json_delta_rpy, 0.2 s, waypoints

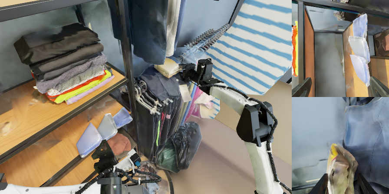R 672 -175 219, 87 43 -25, -22 -11 -97, 49. L 190 194 192, 94 21 -29, -25 -18 -95, 94. Camera -4 51 727, 66 -1 -75, -2 -100 0

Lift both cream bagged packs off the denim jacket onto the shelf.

{"right": {"position": {"x": -6.9, "y": -10.8, "z": 3.3}, "rotation": {"roll": -0.8, "pitch": 1.2, "yaw": -0.4}, "grip": 0.51}, "left": {"position": {"x": 0.0, "y": 0.1, "z": 0.0}, "rotation": {"roll": 0.1, "pitch": 0.0, "yaw": 0.0}}}
